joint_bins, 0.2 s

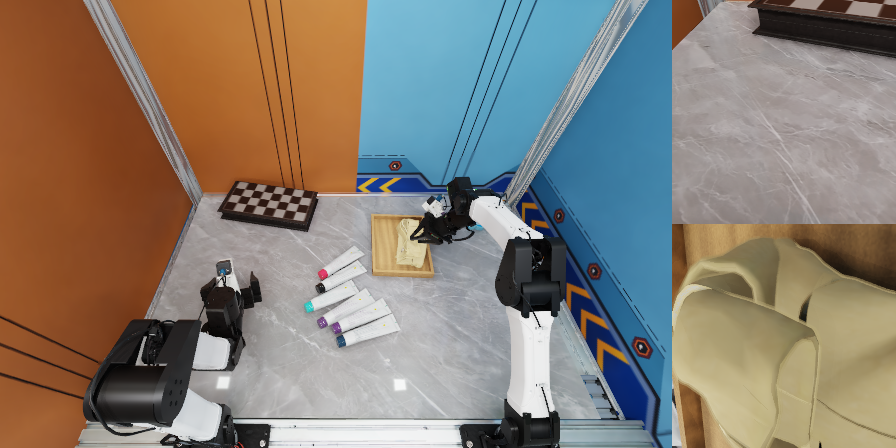R joints 3 137 119 -57 -34 12, 509 -183 59, 16 58 -80, -3 -81 -59, 22. L joints -1 90 14 59 -14 -1, 361 345 72, 92 23 -32, 22 -97 -8, 96. Camera -54 57 797, 64 1 -77, 0 -100 -1

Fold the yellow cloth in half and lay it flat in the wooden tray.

128 128 124 132 127 129 0 128 128 128 128 128 128 255
